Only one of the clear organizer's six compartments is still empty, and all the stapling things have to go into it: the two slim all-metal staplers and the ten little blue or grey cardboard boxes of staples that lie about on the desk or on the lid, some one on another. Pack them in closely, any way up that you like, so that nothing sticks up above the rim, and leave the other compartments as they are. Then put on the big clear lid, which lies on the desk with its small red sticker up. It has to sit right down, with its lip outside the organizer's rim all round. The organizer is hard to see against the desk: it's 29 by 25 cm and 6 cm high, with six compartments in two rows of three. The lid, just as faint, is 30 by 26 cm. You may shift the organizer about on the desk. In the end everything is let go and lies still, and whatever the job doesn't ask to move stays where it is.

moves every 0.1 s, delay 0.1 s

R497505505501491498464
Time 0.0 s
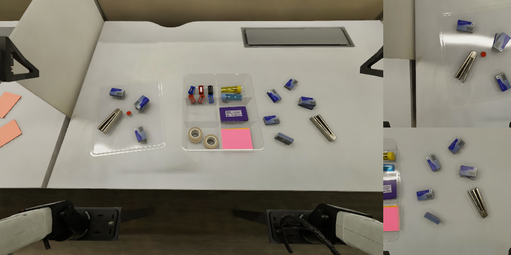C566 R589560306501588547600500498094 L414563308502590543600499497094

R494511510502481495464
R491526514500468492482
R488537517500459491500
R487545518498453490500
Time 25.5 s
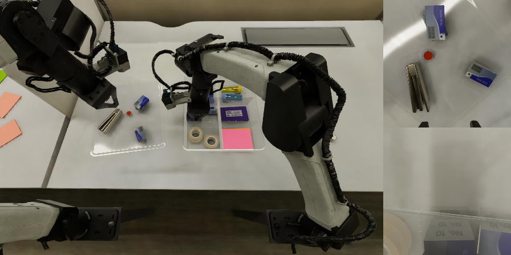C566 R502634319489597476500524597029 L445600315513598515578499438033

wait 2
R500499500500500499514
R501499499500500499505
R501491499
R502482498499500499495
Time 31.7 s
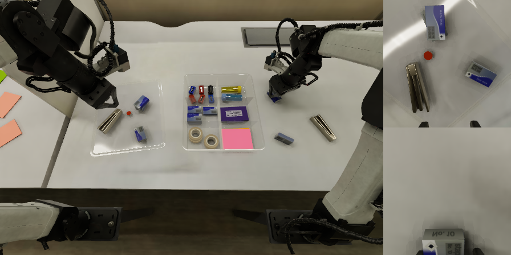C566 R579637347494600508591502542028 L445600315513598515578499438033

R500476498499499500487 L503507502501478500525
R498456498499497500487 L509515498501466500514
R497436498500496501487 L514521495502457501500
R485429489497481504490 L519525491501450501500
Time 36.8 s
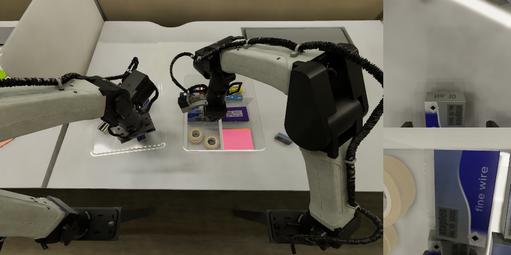C566 R515635317491596473498527596028 L456633305495599511592501539058

R502497506504501501490
R502496506504501501490
R503495505503501500490
R502495505
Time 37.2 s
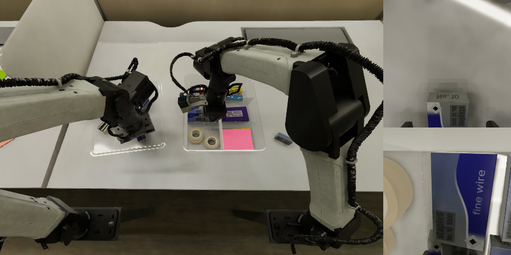C566 R515635317490596474498526597028 L456634305495599510592501539058

R503495504
R502495504
R502496503
R501498501
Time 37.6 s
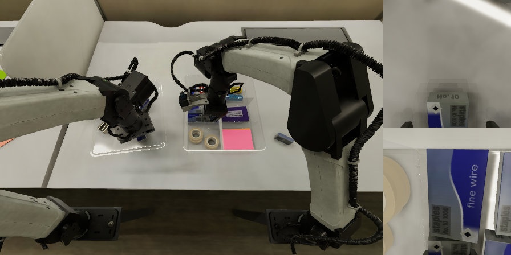C566 R515634318490596476498524597028 L456634305495599510592501539058

hold
hold
hold
R500500499500500500514 L500500500500500500460
R500500499500500500505 L500500500500500500460
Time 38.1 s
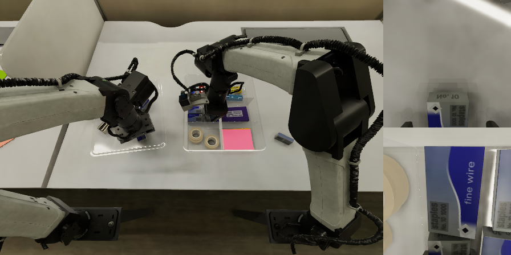C566 R515634318490597476498524597030 L456634305495599510592501539039

R500489499 L500500500500500500476
R500480498 L499500499499500500487
R500466498499501500500 L499488499499502501487
R499454499500502501500 L500476499499505501487
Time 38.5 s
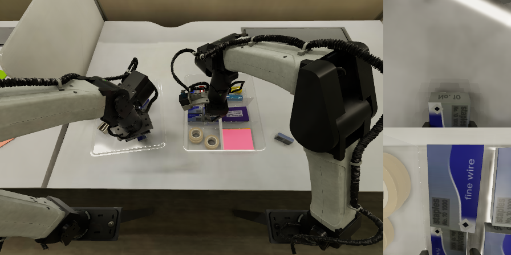C566 R516631319490597477498523597033 L456634305495599510592500539028

R507442504502511502525 L508462502499514502490
R517437505502519502525 L517450506500522502490
R530453513502535500513 L526450507500539503490
R536472521502547499500 L530455503498554505490
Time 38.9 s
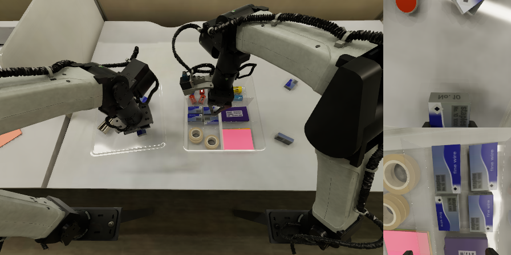C566 R519613323484598486513516598058 L460623309496599512597501524028

R544491522500552497500 L534464500497563508490
R549504523499552496500 L536472502496566510490
R550508526500551497500 L542481506497563510490
R550505530502551497500 L547486510499561508490
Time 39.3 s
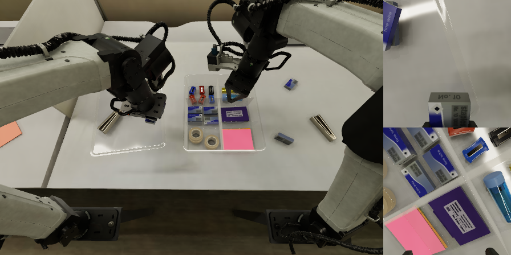C566 R536610329484598494561515578058 L473613313499599514593506464028

R549501531504552497500 L552491512501558507490
R549500532505552497500 L556495514502556506490
R549501531504552497500 L556499513502555505490
R550502531504552497500 L554501512502554505490
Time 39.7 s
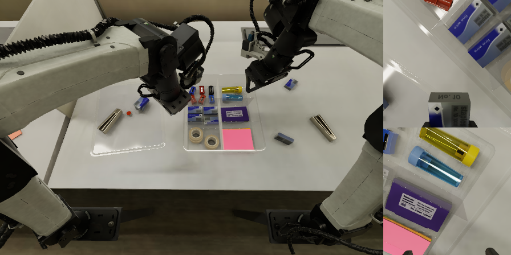C566 R554610336487599503592511537058 L491613320503599517560512421028

R550506532504551496500 L550503510501547504490
R551509534504550496500 L549504509501541502490
R551517536503547496500 L545507507501535502490
R552526538501545496500 L541509505501532501490
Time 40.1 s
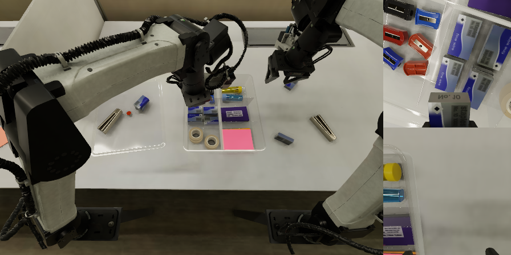C566 R571609342495599510599506488058 L506615326508598518523516404028

R552537537499542496500 L531507501500525501490
R550542534498540496500 L523504498500518500490
R543537531498536496500 L514500495499511500490
R538531528499532496500 L510497493499507500490
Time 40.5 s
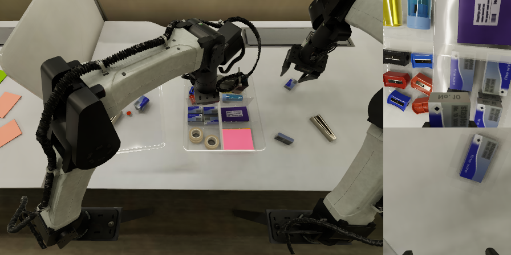C566 R588617351502600508586502449058 L513618329510598518504517402028

R527525522500524497500 L509497492499505500490
R519523514498517497500 L508498492498504500490
R510521507497511498500 L508498492498503500490
R505520505497506499500 L508498492498503500490
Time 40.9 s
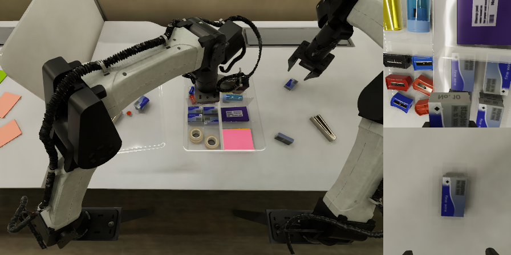C566 R595619357506599511574503433058 L513617329511598517502517402028

R503520501496503499500 L506499492
R502519501496502499500 L504500494
R502519501496502499500 L501501498
R502519501496502499500
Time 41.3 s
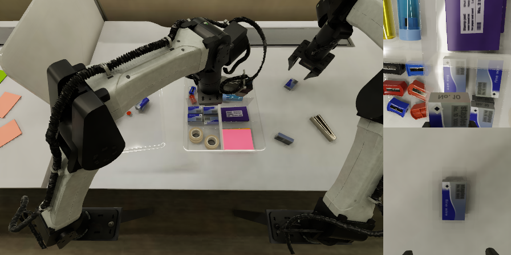C566 R595619357507599511573502431058 L515617327511598516500516401028

R502518500496501499500
R501511500
R501503501
R500498502
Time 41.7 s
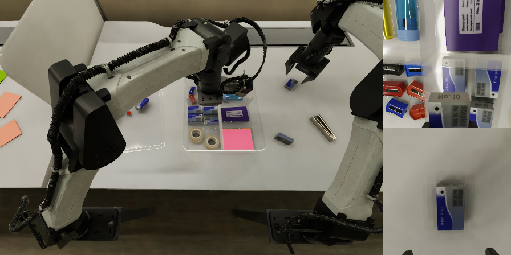C566 R595624357508599507572499431058 L515617327511598515500515401028

R500498501
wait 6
R504508502 L500506500
R509515506 L500512501501500499490
R511524507 L500523502
